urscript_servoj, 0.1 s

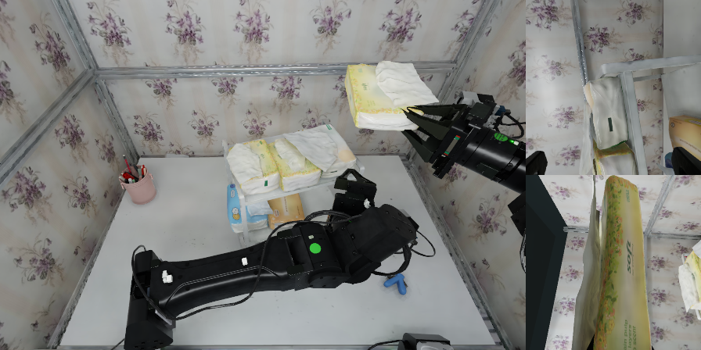R joints -3 61 96 -32 -50 90, 238 -186 560, 68 73 4, 7 0 -100, 20. L joints -78 110 114 -34 -62 64, 243 -137 374, 95 -21 -23, -22 7 -97, 92. Camera -115 23 807, 69 2 -73, 1 -100 -1
servoj([-0.0465, 1.0618, 1.6838, -0.5661, -0.8681, 1.5635]) # right
rq_move(200) # right
servoj([-1.3688, 1.9202, 1.9867, -0.5869, -1.0849, 1.1147]) # left
rq_move(5) # left

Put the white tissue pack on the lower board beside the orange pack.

rq_move(255) # right
servoj([-1.2823, 1.9387, 1.9707, -0.4790, -1.0287, 1.1891]) # left
rq_move(3) # left
